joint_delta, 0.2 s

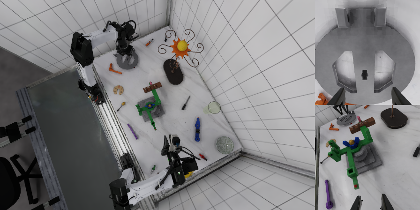R joints -11 93 77 -68 -59 -66, 323 -219 205, 20 84 -51, 89 -37 -26, 27. L joints 23 114 88 -68 3 -20, 332 440 63, -4 -7 -100, 68 -73 2, 60. Camera 297 -149 976, 8 16 -98, 89 -45 0

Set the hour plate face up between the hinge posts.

R500500500500500500499 L501502496497498498499
